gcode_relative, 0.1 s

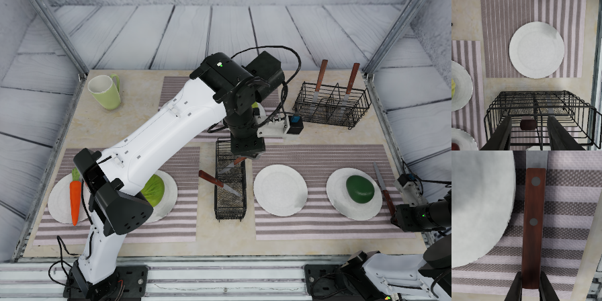R 145 -484 22, 11 4 -99, 1 -100 -3, 17. L 276 -68 209, -1 -31 -95, -100 0 1, 39. Camera 1 4 712, 47 -1 -88, -1 -100 0

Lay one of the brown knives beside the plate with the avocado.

T1 G91 G1 X0.2 Y-0.1 Z-1.9 A0.0 B0.4 C-0.1 S12.5
T2 G91 G1 X0.0 Y0.0 Z0.0 A0.0 B0.0 C0.0 S39.7
